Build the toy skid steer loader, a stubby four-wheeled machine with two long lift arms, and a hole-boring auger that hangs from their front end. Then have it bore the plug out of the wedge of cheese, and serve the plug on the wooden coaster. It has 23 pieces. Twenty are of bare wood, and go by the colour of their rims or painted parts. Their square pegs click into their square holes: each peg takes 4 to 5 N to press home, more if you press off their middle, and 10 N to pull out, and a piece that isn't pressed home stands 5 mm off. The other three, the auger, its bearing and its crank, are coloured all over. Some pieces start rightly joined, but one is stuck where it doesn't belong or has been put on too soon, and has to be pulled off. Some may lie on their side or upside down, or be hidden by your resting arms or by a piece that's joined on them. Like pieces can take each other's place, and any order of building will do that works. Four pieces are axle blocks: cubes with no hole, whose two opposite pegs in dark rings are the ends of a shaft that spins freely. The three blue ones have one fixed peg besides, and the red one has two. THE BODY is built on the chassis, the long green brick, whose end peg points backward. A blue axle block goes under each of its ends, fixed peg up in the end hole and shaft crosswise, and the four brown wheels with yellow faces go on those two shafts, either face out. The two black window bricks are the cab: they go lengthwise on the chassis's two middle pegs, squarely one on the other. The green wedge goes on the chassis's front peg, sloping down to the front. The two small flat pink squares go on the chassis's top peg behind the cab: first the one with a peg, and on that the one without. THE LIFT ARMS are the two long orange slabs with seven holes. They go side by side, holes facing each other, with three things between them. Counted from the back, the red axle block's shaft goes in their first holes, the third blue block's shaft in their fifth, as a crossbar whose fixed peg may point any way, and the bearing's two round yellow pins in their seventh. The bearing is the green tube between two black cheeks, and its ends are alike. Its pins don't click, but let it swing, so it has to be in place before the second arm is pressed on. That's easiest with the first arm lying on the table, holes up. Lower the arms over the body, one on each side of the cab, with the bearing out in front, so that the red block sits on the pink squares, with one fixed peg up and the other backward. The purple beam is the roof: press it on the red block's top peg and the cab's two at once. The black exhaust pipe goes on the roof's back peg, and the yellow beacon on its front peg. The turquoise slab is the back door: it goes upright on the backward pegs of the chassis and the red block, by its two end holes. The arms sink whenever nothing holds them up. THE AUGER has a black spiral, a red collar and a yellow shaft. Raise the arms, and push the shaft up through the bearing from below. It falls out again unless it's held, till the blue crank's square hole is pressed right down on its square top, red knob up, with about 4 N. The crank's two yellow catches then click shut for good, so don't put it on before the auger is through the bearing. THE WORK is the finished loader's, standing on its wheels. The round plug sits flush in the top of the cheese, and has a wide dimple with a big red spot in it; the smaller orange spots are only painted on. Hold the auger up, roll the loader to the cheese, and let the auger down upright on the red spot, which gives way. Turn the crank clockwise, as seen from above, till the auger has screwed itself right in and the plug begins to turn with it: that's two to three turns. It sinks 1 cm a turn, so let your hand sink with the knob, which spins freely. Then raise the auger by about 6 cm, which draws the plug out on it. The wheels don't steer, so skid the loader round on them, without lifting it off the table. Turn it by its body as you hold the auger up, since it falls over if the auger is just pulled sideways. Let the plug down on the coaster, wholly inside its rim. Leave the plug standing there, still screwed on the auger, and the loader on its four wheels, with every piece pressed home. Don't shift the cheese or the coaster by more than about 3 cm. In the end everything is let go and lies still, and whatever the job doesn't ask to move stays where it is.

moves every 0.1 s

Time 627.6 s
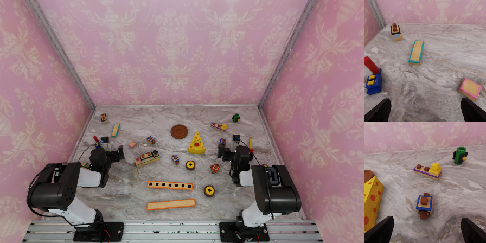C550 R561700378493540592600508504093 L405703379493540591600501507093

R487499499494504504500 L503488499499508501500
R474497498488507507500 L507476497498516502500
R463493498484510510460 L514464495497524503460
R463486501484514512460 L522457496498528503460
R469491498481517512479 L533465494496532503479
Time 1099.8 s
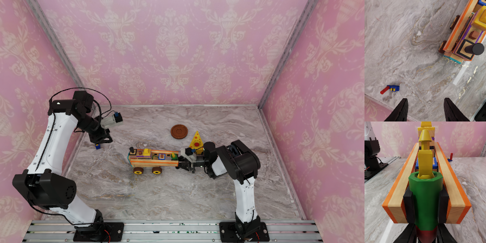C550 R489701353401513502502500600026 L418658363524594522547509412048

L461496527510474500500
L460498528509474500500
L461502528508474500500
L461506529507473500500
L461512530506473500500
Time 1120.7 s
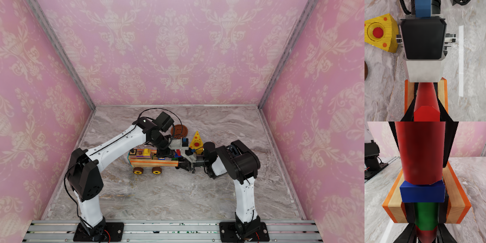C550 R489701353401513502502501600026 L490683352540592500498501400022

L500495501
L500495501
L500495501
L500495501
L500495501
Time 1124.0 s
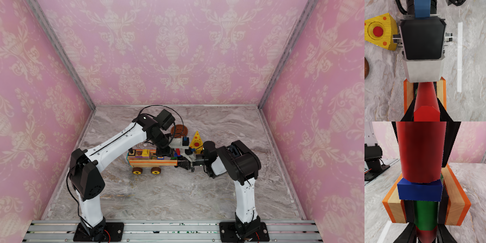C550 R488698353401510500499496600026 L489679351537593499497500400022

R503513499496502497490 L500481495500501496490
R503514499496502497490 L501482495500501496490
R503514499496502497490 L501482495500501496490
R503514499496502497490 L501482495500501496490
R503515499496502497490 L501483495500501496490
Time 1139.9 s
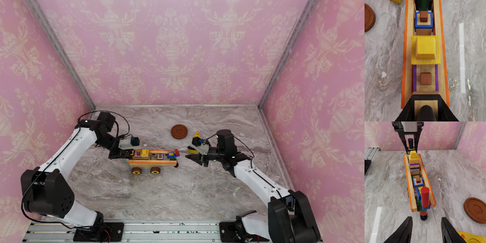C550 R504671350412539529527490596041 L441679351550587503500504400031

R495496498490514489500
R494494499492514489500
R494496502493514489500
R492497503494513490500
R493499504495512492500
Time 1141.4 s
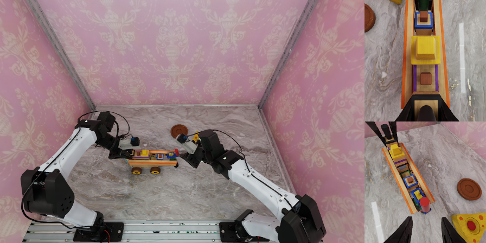C550 R499669350433559545549490587041 L441679351550587503500504400031

R494499503
R495499502
R497500501
hold
hold
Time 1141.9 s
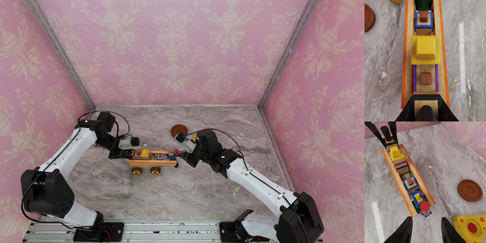C550 R497669350433559545549490587041 L441679351550587503500504400031

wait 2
R498501499502506500500
R496503498504513500500
R494508501504512501500
R498513507504510501500
R501513513503507502500
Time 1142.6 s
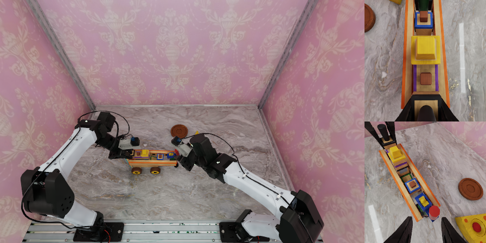C550 R494671348436559550554488583041 L441679351550587503500504400031

R500512513503505502500
R499514510502503501500
R499512507
R499511507
R500511506
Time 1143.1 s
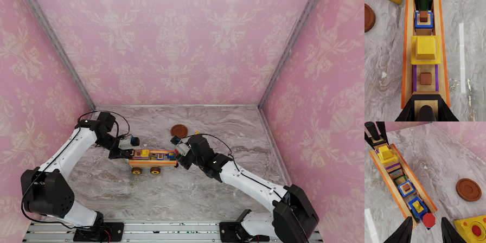C550 R493674352438557553557487581041 L441679351550587503500504400031

R500513506
R501513504
R502511503
R503508502
R503506502
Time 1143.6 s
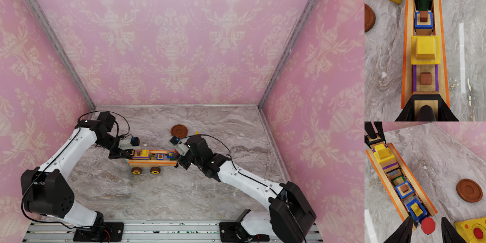C550 R492675353438557553557487581041 L441679351550587503500504400031

R503507501
R503506501
R502504501
hold
hold
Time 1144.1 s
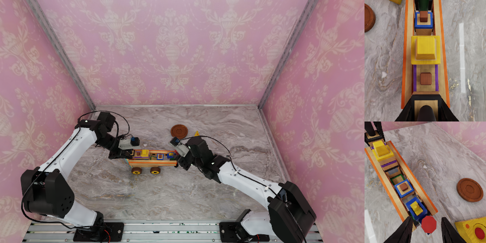C550 R492677353437556554557487581041 L441679351550587503500504400031

hold
hold
hold
R502496500500500501491
R502491499500500501491
R502491499500500501495
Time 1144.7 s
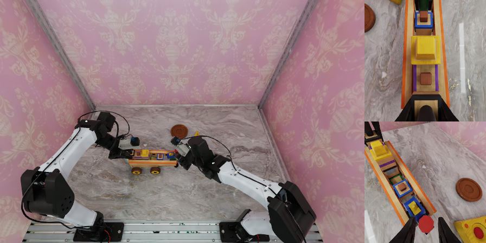C550 R493677354438556554558487580032 L441679351550587503500504400031

R500492497
R500492497500499501474
R500492497500499501474
R500492497500499501488
R500492497500499501492
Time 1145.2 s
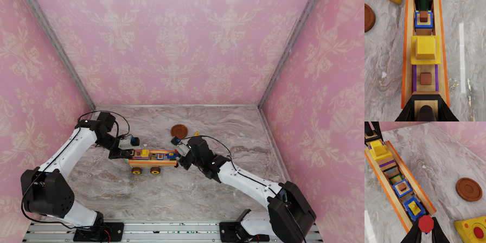C550 R493677353438557554558487580014 L441679351550587503500504400031

R500492498500499501492
R500492498500499502492
R499492500
R499492501
R499492502
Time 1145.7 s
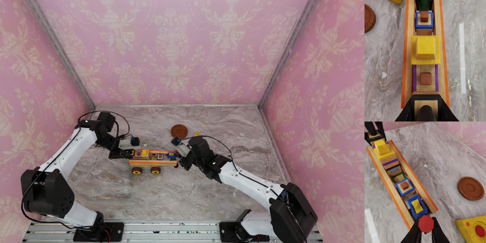C550 R493677352437557553557488581014 L442679351550587503500504400031

R499493502
R499489505498501500490 L499502502497500501500
R498484508494502500490 L498504505495500502500
R500476508495501502490 L498504505495500502500
R500476506497500504490 L497503502496500502500
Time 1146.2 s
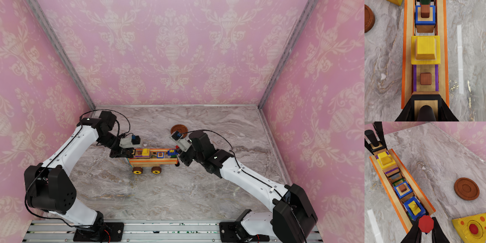C550 R494670354438559552559491580014 L442679352551586501500501400031

R499479500497498506490 L496503500498500503500
R499477499499498506490 L496503500499500503500
R498469501500499508490 L496503500499500503500
R497463501502498509490 L496503500499500503500
R496460511503500510490 L497503500499495503500
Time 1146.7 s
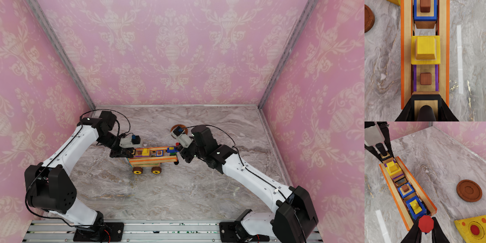C550 R494664354434558548558498582014 L442679353551586501500501400031

R496459522503502510490 L499503501499489503500
R497467531503503508490 L501503501499484502500
R496480536503504506490 L502503501500481502500
R498495538502505503490 L503502502500479502500
R499499539502505502490 L505503503499479502500
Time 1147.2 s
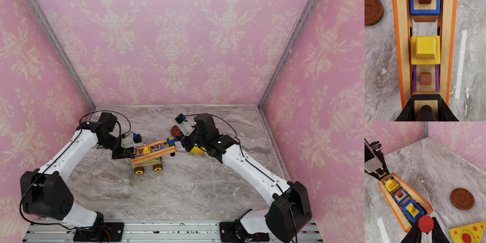C550 R494657364433554551561502579014 L443679353549586509517500401031

R498494540503504502490 L507503505499479502500
R498490541505504503490 L510503506499479501500
R500490540505504503490 L514503508499479501500
R503493539505504502490 L516503510499480501500
R508493539505505502490 L520503513499481501500
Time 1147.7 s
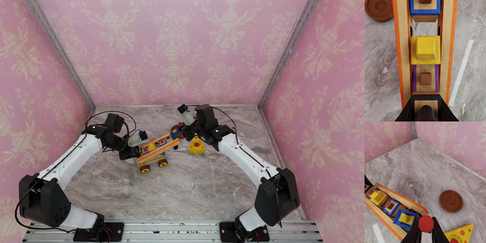C550 R497657377437555556567502574014 L450679355547587517535500406031

R511493537505504502490 L522503516500483500500
R516493535505505502490 L525503519500486500500
R520493533505506502490 L527503522499488500500
R524494530505507501490 L528503523499492501500
R525494527505507501490 L528503523499494501500
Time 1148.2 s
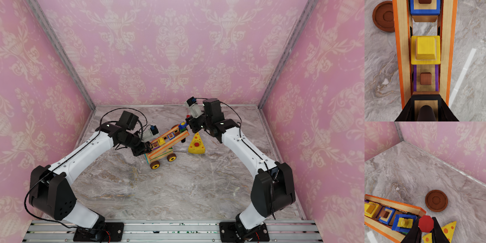C550 R506656387443554561574502567014 L461679360546586521544499410031

R526495520505506501490 L526503522500498502490
R527496515505506501490 L524503521500500502490
R517496510505503501490 L514503515501500502504
R513497501505502500490 L509503511501503502500
R511497494505501500490 L505504508500505502500
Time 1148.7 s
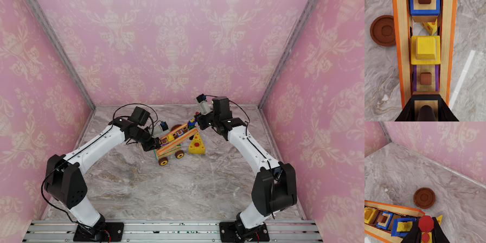C550 R517657391449555567580503559014 L472679365546586519541498409031

R512495491505501501490 L506503508500507502500
R509492494505500501490 L505504507501506502500
R504493494505499501490 L503504505501507502500
R502496493505498500490 L502504504501508502490
R504498492504499500490 L502504505501509502504
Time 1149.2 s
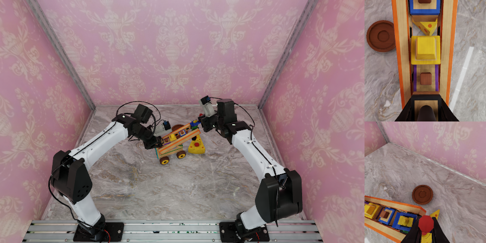C550 R521656388451554568582502557014 L474679367547587515534498406031

R503497492504499500490 L502504505501509501500
R502497493504498500490 L500504503501507501500
R502498492504498500490 L499504503501504501500
R501500494503498500490 L498504503
R500499496503498500490 L497504503500501502490
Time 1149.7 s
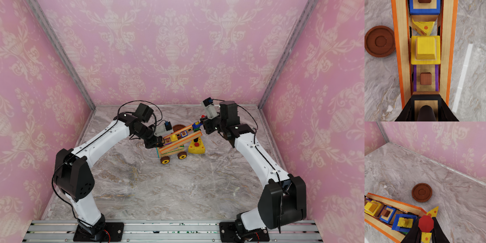C550 R523656385451553569582502557014 L475679367548586513527499404031

R499498498503498501490 L497503503
R499499498503498501490 L497503503500500501504
R499499498503498500490 L497503502
R498499498503498500490 L497503502
R497497500504498501490 L498503502
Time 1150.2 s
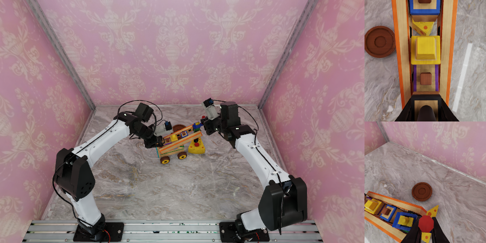C550 R524656385451553569582501557014 L475679367548587512526499404031

R497497501503499501490 L498503502
R497497501503499501490 L498503502
R497497501 L498503502
R498498500 L498503502
R498498500 L498503502
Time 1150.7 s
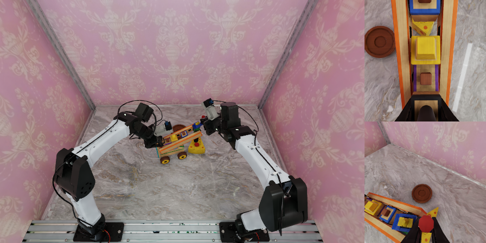C550 R523655385450551570582501558014 L475679367548587512526499404031

L498504502
L498503502
L498503502500499501490
L498503502500499501504
R500501503 L500504500500498501500
R499503506 L502504499500496502500
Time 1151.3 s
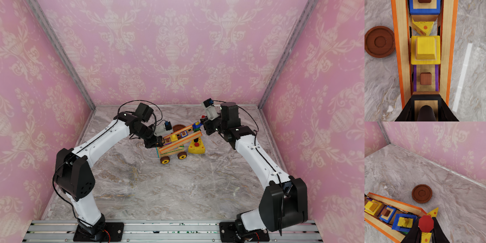C550 R523655385450551570582500558014 L475679367549587512526499404031

R502514507 L501504499500496502500
R505524508500502500490 L501504499500496502500
R505527507 L499504500500496502500
R505528506 L499504500500496502490
R504526505 L499504500500496502504
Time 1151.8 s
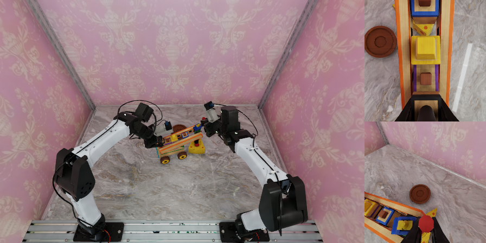C550 R524660386450548572582499557014 L475679367548587513527499404031

R503522505497501499490 L499504500500496502500
R502524504496501499490 L499504500500496502500
R502524504496501499490 L499504500500496502500
R502525504496501499490 L499504500500496502500
R502526504496501499490 L499504500500496502490
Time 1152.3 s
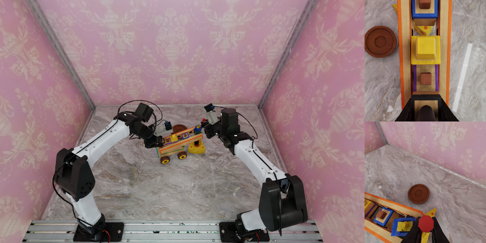C550 R525662386450547573582499557014 L475679367548587513527499404031

R502526504495501499490 L499504500500496502504
R502524504495501498490 L499504500500496502500
R502525504495501498490 L499504500500496502500
R502525503495501498490 L499504500500496502500
R502527503495501498490 L499504500500496502490
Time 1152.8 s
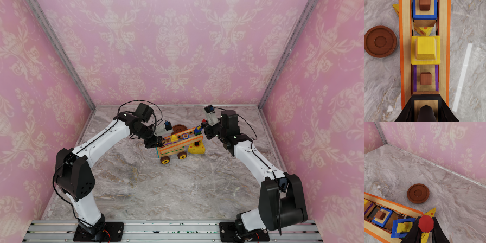C550 R525664387450547573582498557014 L475679367548587513527499404031

R502527503494501498490 L499504500500496502504
R502526503494501498490 L499504500500496502500
R502524503494501498490 L499504500500496502500
R502522502494501498490 L499504500500496502500
R501521502494501499490 L499504500500496502490
